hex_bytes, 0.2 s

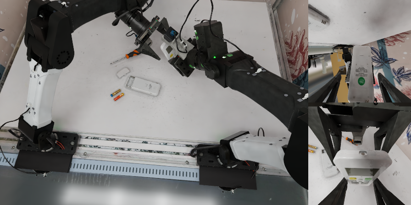R 74 562 410, -46 66 59, 61 -25 76, 54. L 36 546 430, 75 45 -49, 61 -19 77, 79. Camera 700, 0 92 39, 100 0 0

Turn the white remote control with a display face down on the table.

8008008008008008009217F58027FE7F78097FF23C
